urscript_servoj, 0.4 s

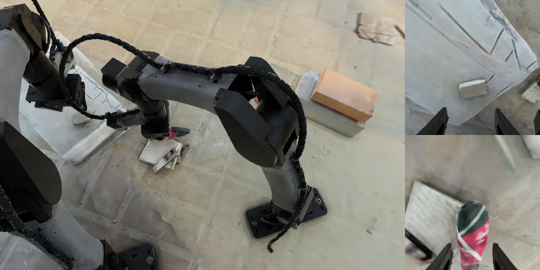R joints 39 118 91 -63 0 -38, 299 26 51, -1 -1 -100, 98 -21 -1, 47. L joints -1 114 105 -81 0 15, 378 211 136, -1 0 -100, -28 -96 0, 55. Camera -2 15 697, 36 -13 -92, -31 -95 2
servoj([0.6855, 2.0668, 1.5915, -1.1081, 0.0014, -0.6695]) # right
rq_move(127) # right
servoj([-0.0198, 1.9941, 1.8279, -1.4109, 0.0017, 0.2572]) # left
rq_move(105) # left

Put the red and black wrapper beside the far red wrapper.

servoj([0.6848, 2.0882, 1.5636, -1.0541, -0.0025, -0.6675]) # right
rq_move(126) # right
rq_move(104) # left
